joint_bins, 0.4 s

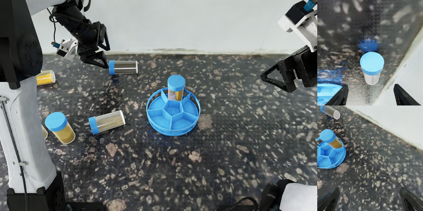R joints -27 72 64 -60 -36 -55, 285 -264 197, 54 39 -75, 58 -82 -1, 94. L joints 1 123 105 -63 20 -92, 450 179 83, 14 -35 -93, 99 5 13, 71. Camera -78 -1 547, 59 2 -81, 2 -100 -1

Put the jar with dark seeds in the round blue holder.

128 128 128 128 128 128 254 128 128 126 130 128 127 195
